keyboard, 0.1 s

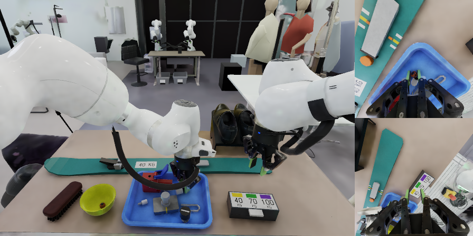R 260 438 480, 0 100 1, 52 0 -85, 32. L 27 574 525, 0 100 0, 69 0 -72, 20. Camera 590, 0 47 88, 100 0 0

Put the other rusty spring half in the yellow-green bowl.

R> x1 L> a1 r11 w1 x20
